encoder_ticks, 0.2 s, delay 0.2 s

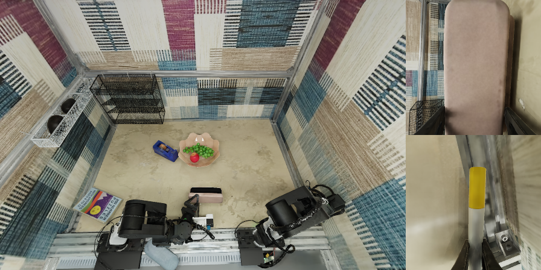R joints -72 80 32 -25 -6 -59, 95 -541 17, 18 -25 -95, -23 -95 20, 15. L joints -89 121 25 78 -62 69, 158 -25 54, 89 -42 -17, -19 -1 -98, 68. Camera -123 -60 895, 64 0 -77, -2 -100 -1
1229,2956,2414,1765,1975,1379,15,1037,3426,2328,2935,1347,2833,68

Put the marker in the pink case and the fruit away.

1234,2954,2428,1740,1974,1388,8,1037,3426,2328,2935,1347,2833,62
